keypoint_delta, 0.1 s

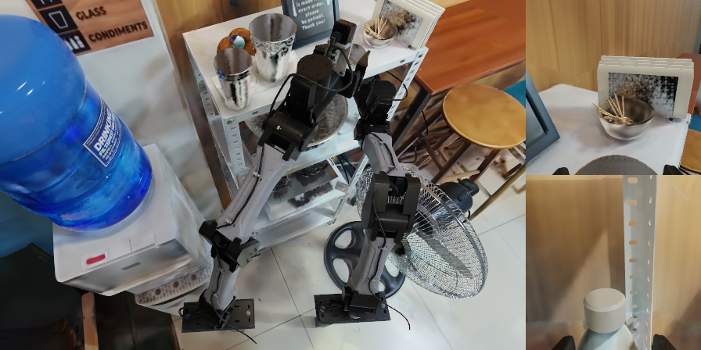R 245 612 724, -25 -14 96, 97 4 26, 52. L 175 411 530, 57 -8 82, 82 0 -58, 61. Camera 458, -2 87 50, 100 2 0

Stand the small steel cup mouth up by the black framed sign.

R491495514508499502500494498 L500500500496500503504500497
